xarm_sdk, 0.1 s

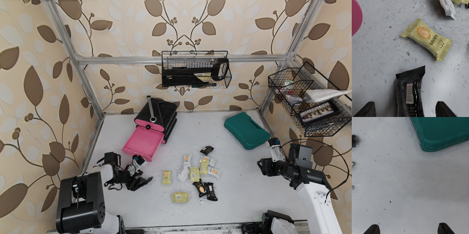R 235 -339 180, 64 5 -76, 8 -100 0, 55. L 245 228 54, 24 -69 -69, -84 -50 21, 58. Camera -127 76 870, 69 -2 -72, -4 -100 0
right.set_servo_cartesian([234.7, -339.1, 180.3, -179.9, -40.2, 4.6])
right.set_gripper_position(518)
left.set_servo_cartesian([244.8, 228.1, 54.2, 163.1, -44.1, -47.4])
left.set_gripper_position(553)

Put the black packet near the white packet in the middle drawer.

right.set_servo_cartesian([234.8, -338.9, 180.5, -179.9, -40.3, 4.7])
right.set_gripper_position(524)
left.set_servo_cartesian([246.8, 220.1, 28.1, 161.9, -43.2, -43.9])
left.set_gripper_position(556)
